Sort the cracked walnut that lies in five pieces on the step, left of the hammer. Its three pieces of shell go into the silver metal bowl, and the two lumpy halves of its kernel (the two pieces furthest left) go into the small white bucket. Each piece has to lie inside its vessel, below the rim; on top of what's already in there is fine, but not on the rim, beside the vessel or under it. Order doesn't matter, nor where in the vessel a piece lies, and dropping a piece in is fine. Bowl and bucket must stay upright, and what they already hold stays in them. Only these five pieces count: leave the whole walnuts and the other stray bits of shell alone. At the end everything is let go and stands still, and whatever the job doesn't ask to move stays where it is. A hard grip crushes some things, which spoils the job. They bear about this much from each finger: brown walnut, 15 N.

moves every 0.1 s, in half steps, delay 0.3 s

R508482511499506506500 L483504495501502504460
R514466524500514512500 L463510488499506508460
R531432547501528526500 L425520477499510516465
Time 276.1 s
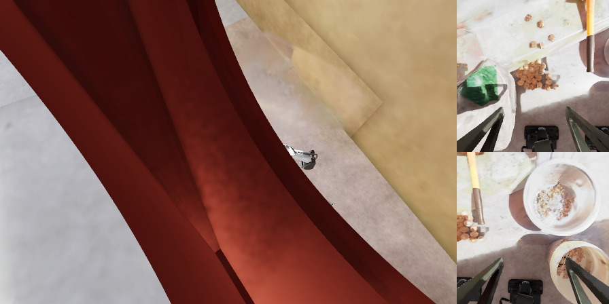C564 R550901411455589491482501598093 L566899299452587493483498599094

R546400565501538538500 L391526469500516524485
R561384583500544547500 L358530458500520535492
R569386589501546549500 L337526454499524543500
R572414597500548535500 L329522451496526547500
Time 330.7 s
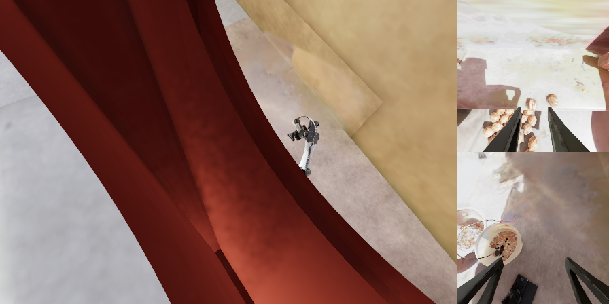C564 R613884471458569559582502557093 L523922300436565459444497583041

L515520493501500492500
L515518491501500494500
L515516491499500494500
L515518493499500492500
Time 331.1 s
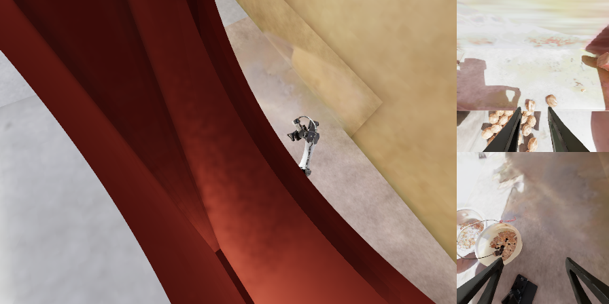C564 R613884471458569559582502557093 L523922300435564460445496583041

L515518493499500492500
L515518493499500492500
L515518493499500492500
L515516493499500492500
L515518493499500492500
L513516494501500494500
L513516494501500494500
L513514494501500494500
L513514496
L513514496
L513514496
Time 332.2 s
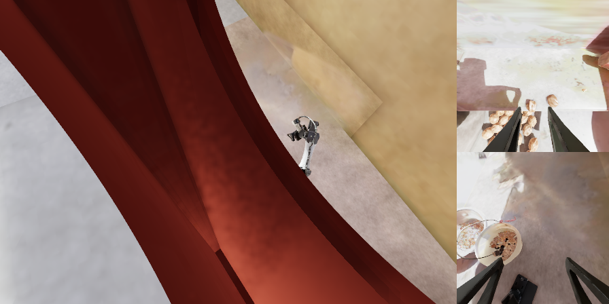C564 R613884471458569559582502557093 L523922300435565460445497583041

L513514496
L513514496
L511510496
L508504499
L506500499
L506500501
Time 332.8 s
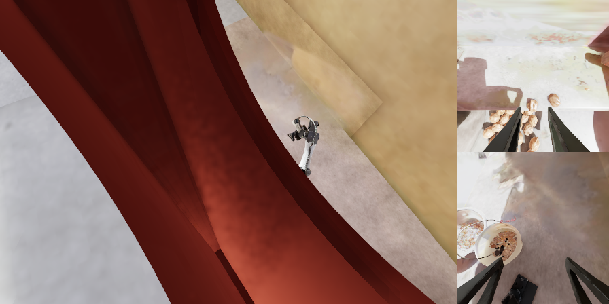C564 R613884471458569559582502557093 L524924300436566460445497583041

L506500501
L503514495
L499528494
L494538491
L486540490
L482540489
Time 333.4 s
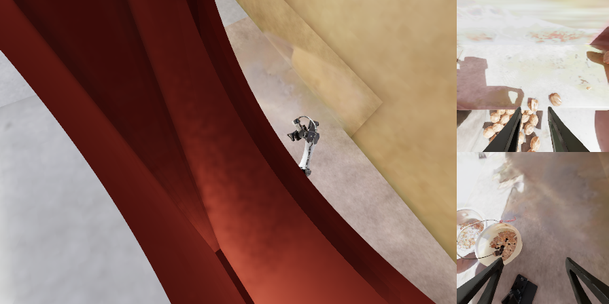C564 R613884471458569559582502557093 L524925299437567460445498583041

L482540491
L485536495
L490532500501500504500
L492524503502500502500
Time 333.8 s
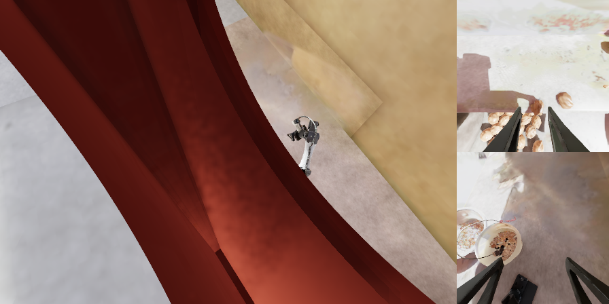C564 R613884471458569559582502557093 L524933298439568460445499583041

L499530504
L501530506503500495495
L503530506505500493495
L505530505505500491495
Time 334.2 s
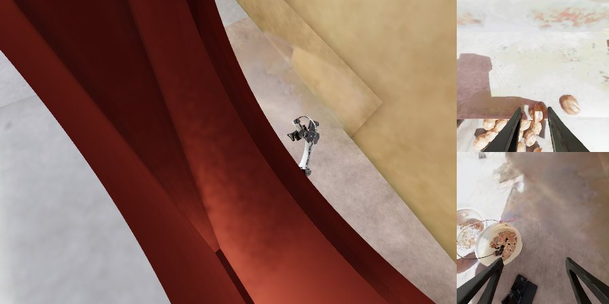C564 R613884471458569559582502557093 L523936297437567460445498583041

L507530507505500491495
L505528507505500491495
L505528507505502491495
L505530507505502491495
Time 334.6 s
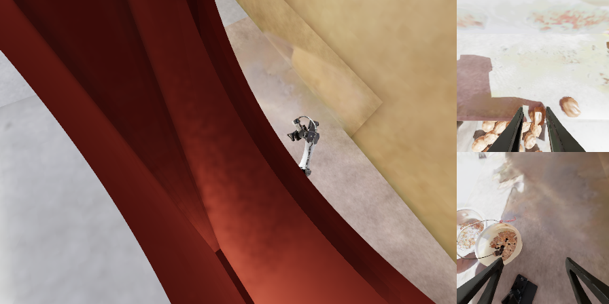C564 R613884471458569559582502557093 L522936297437566459444498583035

L506530509505502491495
L506530509505502491495
L506530509506502491495
L506530509506502491495
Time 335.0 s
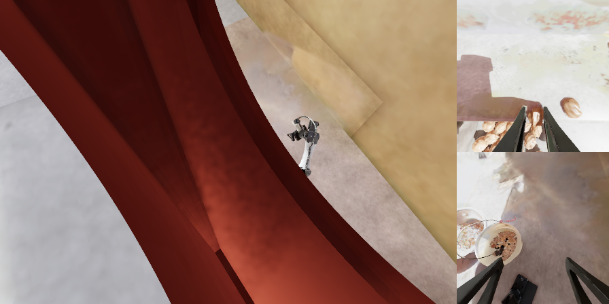C564 R613884471458569559582502557093 L522936296437565459444498583028

L506528511506502491495
L506530511505502491495
L508530511505502491495
L508530511505502491508
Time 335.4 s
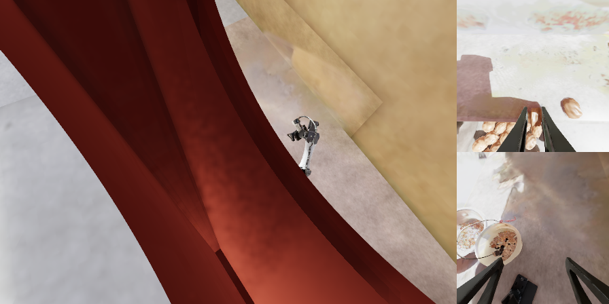C564 R613884471458569559582502557093 L522936296437565458444498583023

L508530511505502491500
L506530511505502491500
L508530511505502491500
L508528509505502491500
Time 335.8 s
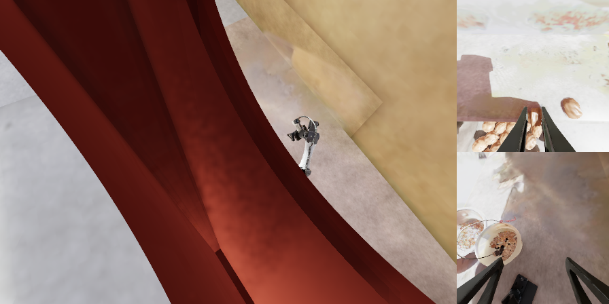C564 R613884471458569559582502557093 L522936296437565458444498583023

L508528509505502491500
L506528509505502491500
L506528511505502491500
L508528511505502491500
L508528509505502491500
L508528509505502491500
L506528511505502491500
L506528511505502491500
L508528509505502491500
L508528509505502491500
L508528509505502491500
L508528511505502491500
L506528511505502491500
L506508509505506491500
L508488509505510493500
L506442511505520493500
L506398513505530495500
L500352533502536500500
L493318550499540508500
L487340598498544511500
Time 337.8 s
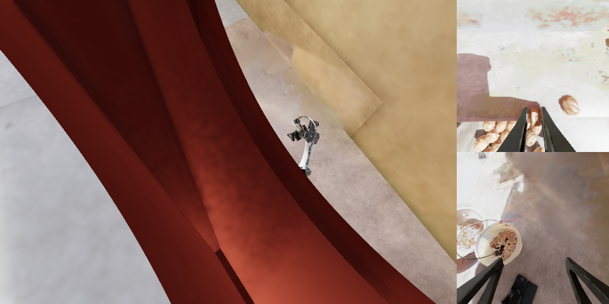C564 R613884471458569559582502557093 L523935297437569464448498585023

L488382636497544509500
L487440669497546505500
L483470670499542504500
L473480659497538507500
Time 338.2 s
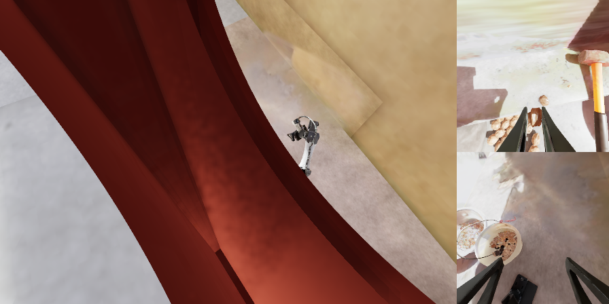C564 R613884471458569559582502557093 L519914305430567476464496593023

L465480655498534511500
L459474658500534514500
L455466660501534518500
L451458659504534522500
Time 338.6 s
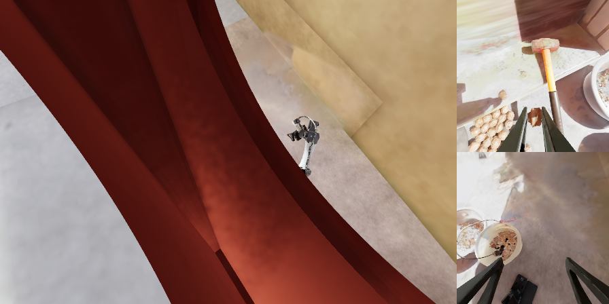C564 R613884471458569559582502557093 L516914335428569495489496599023

L450458661504536522500
L454468663504536522500
L456478666506538521500
L462496663505538519500
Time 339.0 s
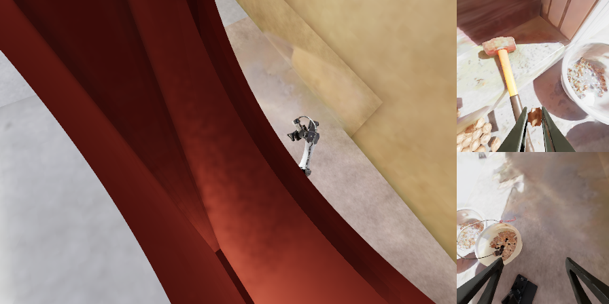C564 R613884471458569559582502557093 L512917361429569509510497599023

L466506661505538519500
L469512648507536519500
L474514637508534521500
L474506618510530521500
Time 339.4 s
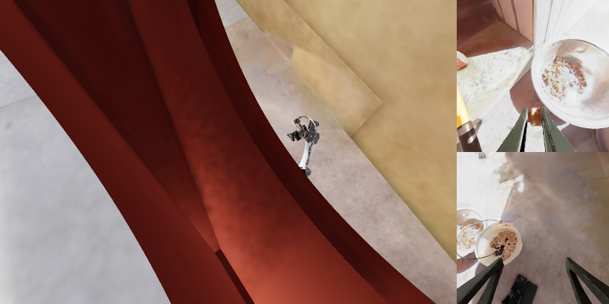C564 R613884471458569559582502557093 L507921384430568522528496596023

L475496610510528521500
L474484596512524520500
L477478585512520520500
L482472570509516519500
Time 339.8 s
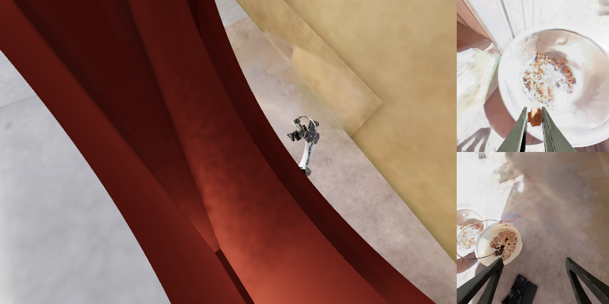C564 R613884471458569559582502557093 L506935406436568535546497589023

L482470560509514519500
L483460544509510517519
L485456531509506517519
L486452523509502515511
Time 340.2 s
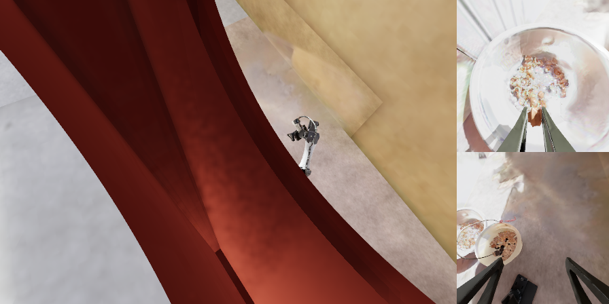C564 R613884471458569559582502557093 L504940416438567542554497584023

L485450521509502515500
L487452519509502515500
L487452519509502515500
L487454519509502515500
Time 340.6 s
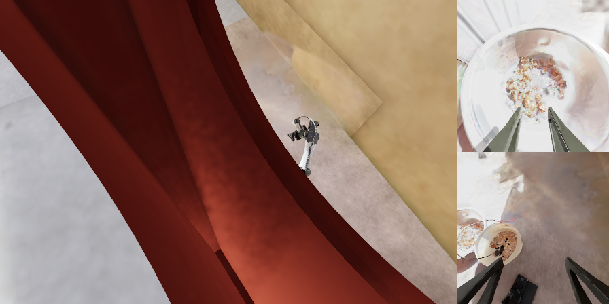C564 R613884471458569559582502557093 L504941419439566544556497583041

L487454519508502513500
L489456518508502513500
L489456518508502513500
L489456516506502513500
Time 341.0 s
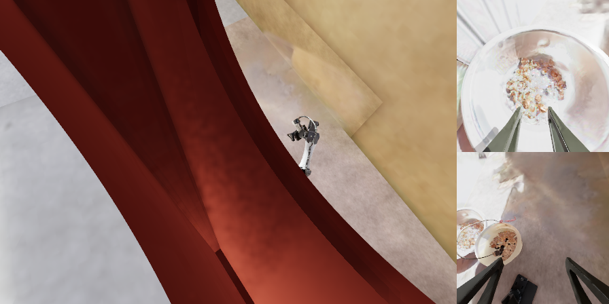C564 R613884471458569559582502557093 L504940419438565544556497583041

L489456516506502513500
L489456516506502513500
L489456516508500513500
L489456516508500513500
L489458516506500511500
L490460514506500511500
L492462514506500511500
L494472511503500508500
L494474511503500508500
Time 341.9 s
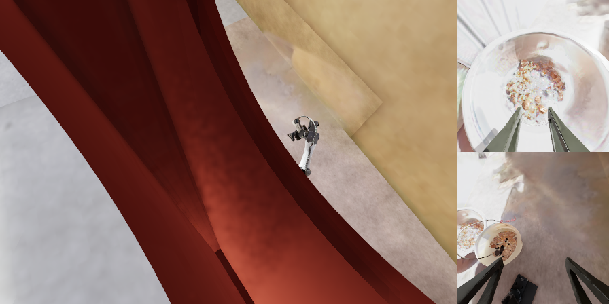C564 R613884471458569559582502557093 L503939419438564545556497582041

L494474511505500507500
L496476511503500508500
L495476509503500508500
L495476509503500508500
L495476509503500508500
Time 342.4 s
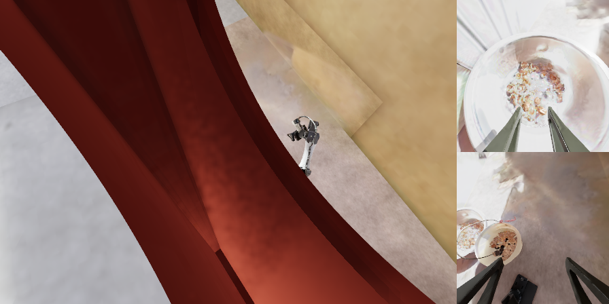C564 R613884471458569559582502557093 L503938420437563546557497582041

L495476509503500508500
L495476509503500508500
L495476509503500508500
L495476509503500508500
L495476509503500508500
L495478507503500506500
L494480503503500506500
L494482501
L494484501
L496484499
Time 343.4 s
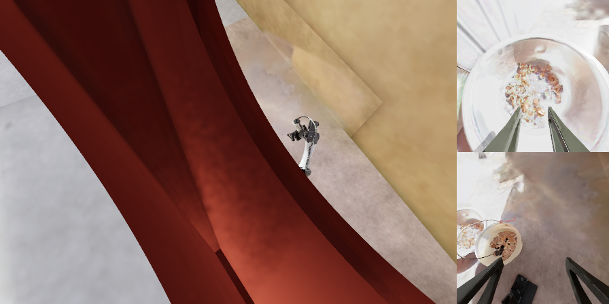C564 R613884471458569559582502557093 L503937421437562546557497582041

L496486499
L496486499
L496474480502492502500
L498464464502486502500
L501440425502474500500
L507414389502462500500
L508384350502450500500
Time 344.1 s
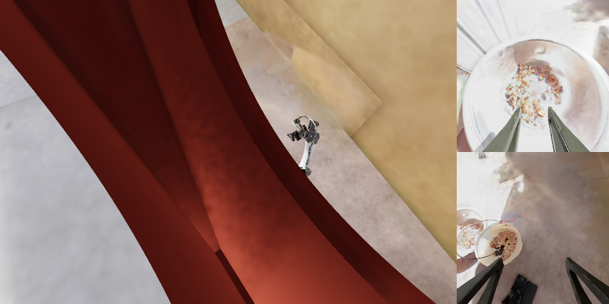C564 R613884471458569559582502557093 L503937421436561547557497582041

L506368326502442502500
L513388313502438500500
L524422307499436494500
L536462303498436488500
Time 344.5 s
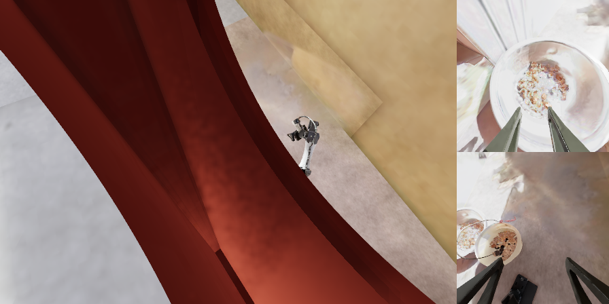C564 R613884471458569559582502557093 L504928409430562537545497589041

L540484302498436486500
L547498299498438488500
L550500300498438490500
L552500304499438494500
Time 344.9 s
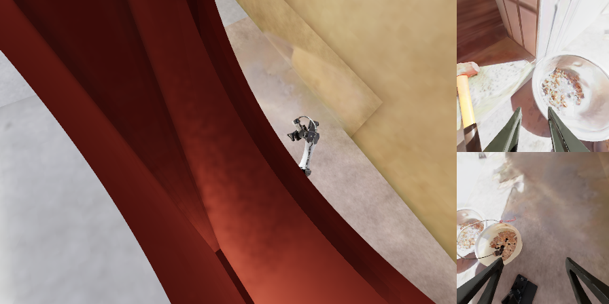C564 R613884471458569559582502557093 L505914382422561516518496598041

L551496310499440496500
L551498320499442496500
L551500330499446496500
L546504348499450496500
